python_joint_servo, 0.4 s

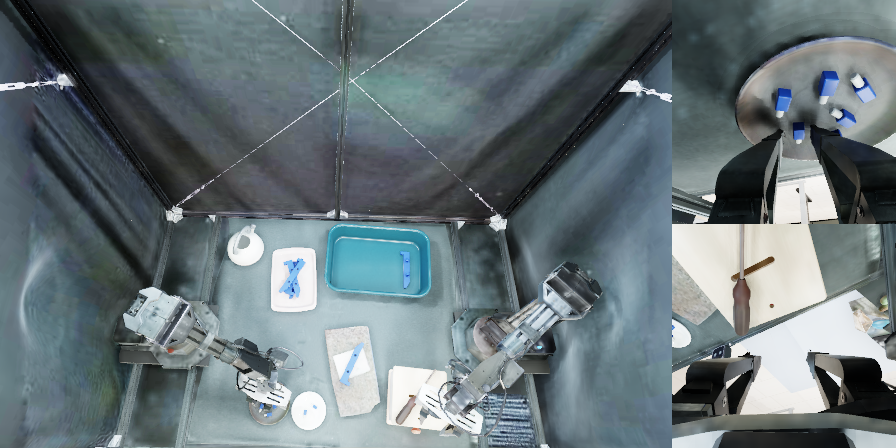R joints 41 -21 30 8 60 158, -236 -240 202, -32 17 -93, -48 -88 0, 45. L joints -22 10 38 -30 45 -73, -196 209 17, -33 12 -94, -32 -95 0, 19. Camera -219 19 1258, 45 -1 -89, 2 -100 2
right.servo_j([0.714, -0.370, 0.527, 0.132, 1.050, 2.762])
right.gripper.move(0.045)
left.servo_j([-0.382, 0.170, 0.659, -0.517, 0.777, -1.275])
left.gripper.move(0.019)

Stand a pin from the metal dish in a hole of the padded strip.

right.gripper.move(0.046)
left.gripper.move(0.007)
